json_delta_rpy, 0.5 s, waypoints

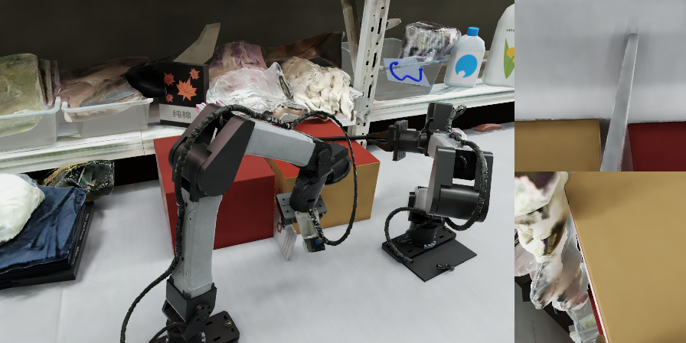R 236 -329 193, 90 39 -20, -26 11 -96, 12. L 131 -13 88, 38 -5 -92, 20 98 2, 46. Camera -494 426 687, 75 -41 -52, -48 -88 0

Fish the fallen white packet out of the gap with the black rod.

{"right": {"position": {"x": -4.3, "y": 10.3, "z": 0.4}, "rotation": {"roll": 0.1, "pitch": -2.2, "yaw": 3.4}, "grip": 0.00}, "left": {"position": {"x": 1.1, "y": 8.9, "z": -17.6}, "rotation": {"roll": 3.1, "pitch": 1.4, "yaw": 0.4}, "grip": 0.48}}
